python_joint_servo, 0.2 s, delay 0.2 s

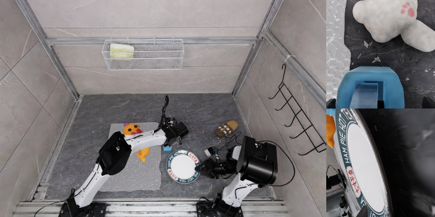R joints -23 99 30 -45 -54 -26, 183 -236 22, 11 84 -53, -12 -52 -85, 28. L joints -55 137 110 -47 -26 -57, 360 -83 32, 50 5 -86, 10 -100 0, 89. Camera -125 -56 881, 65 0 -76, 0 -100 0
right.servo_j([-0.402, 1.731, 0.521, -0.778, -0.947, -0.450])
right.gripper.move(0.028)
left.servo_j([-0.959, 2.399, 1.915, -0.815, -0.460, -0.992])
left.gripper.move(0.089)

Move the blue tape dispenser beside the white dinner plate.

right.servo_j([-0.402, 1.708, 0.518, -0.734, -0.962, -0.415])
left.servo_j([-0.948, 2.401, 1.886, -0.788, -0.438, -0.975])
left.gripper.move(0.088)
